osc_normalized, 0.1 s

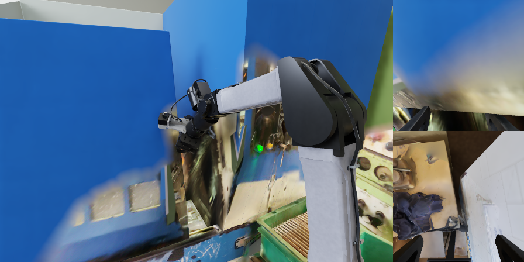R 271 -353 327, 48 -1 -88, 0 -100 2, 92. L -159 811 224, -30 72 -63, 37 69 62, 70. Camera -262 179 450, 23 93 -28, 97 -24 0

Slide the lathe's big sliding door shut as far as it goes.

[0.000, 0.000, 0.000, 0.000, 0.000, 0.000, -1.00, 0.000, 0.000, 0.000, 0.000, 0.000, 0.000, -0.52]
